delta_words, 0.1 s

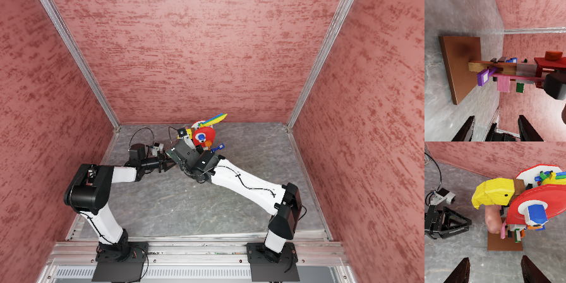R -87 597 436, -17 60 78, 93 -15 32, 51. L -181 762 512, 89 26 37, 25 -97 6, 45. Camera 889, 0 77 64, 100 0 0

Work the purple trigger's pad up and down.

R down 7 tipnear 1 tipright 1 open 1 L tipaway 0 close 1
